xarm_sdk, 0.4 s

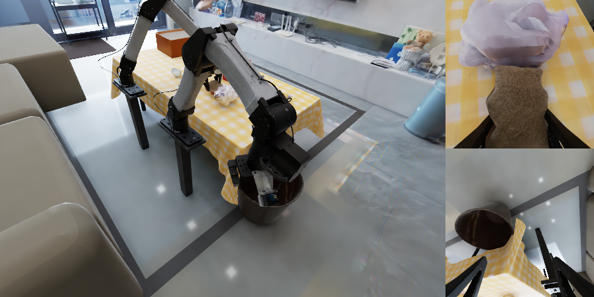R -4 -597 63, 7 13 -99, -87 49 0, 94. L 325 -52 30, -13 -61 -78, -98 19 2, 62. Camera -350 -814 553, 52 51 -68, 74 -68 5
right.set_servo_cartesian([-3.9, -597.3, 62.5, -180.0, 8.8, -119.1])
right.set_gripper_position(847)
left.set_servo_cartesian([325.4, -52.5, 29.6, 178.5, -38.8, -100.0])
left.set_gripper_position(559)

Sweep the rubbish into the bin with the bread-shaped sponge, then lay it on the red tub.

right.set_servo_cartesian([-3.9, -597.2, 62.4, -180.0, 8.9, -119.1])
right.set_gripper_position(850)
left.set_servo_cartesian([327.2, -123.1, 29.4, 178.6, -38.4, -107.2])
left.set_gripper_position(428)
